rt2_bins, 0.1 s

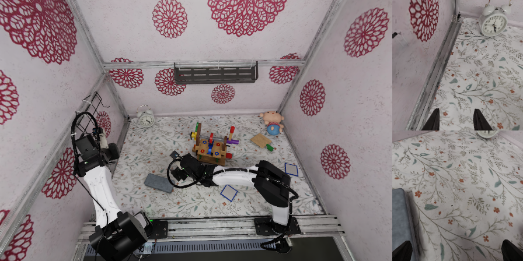R 280 158 126, 59 59 -55, 75 -65 11, 87. L 299 460 263, 74 20 -64, 26 -97 0, 34. Camera -133 65 891, 64 -1 -77, -3 -100 -1

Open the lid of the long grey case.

0 123 136 123 126 132 137 27 128 128 128 128 128 128 166
